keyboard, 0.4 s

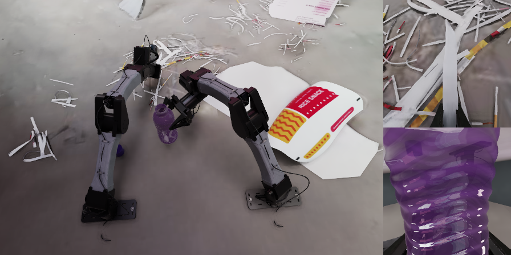R -115 735 439, -77 21 -61, 61 -8 -79, 80. L -202 850 809, 16 69 70, 97 3 -26, 13. Camera 898, -2 87 49, 100 2 0

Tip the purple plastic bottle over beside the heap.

R> x7 L> f6 x7
